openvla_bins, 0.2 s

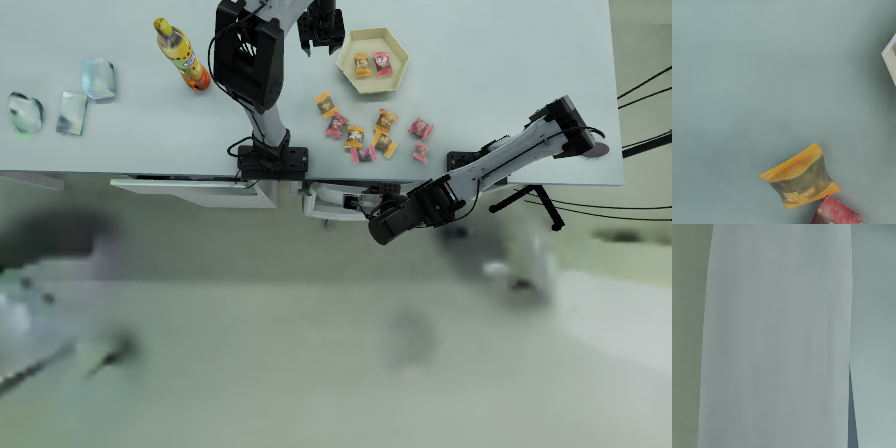R 76 -62 757, -51 -20 84, 13 -98 -16, 35. L -41 -435 731, -9 9 99, 98 -14 10, 52. Camera 850, 8 -8 -99

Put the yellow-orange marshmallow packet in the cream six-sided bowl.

128 125 128 129 128 131 0 128 128 127 128 128 128 141
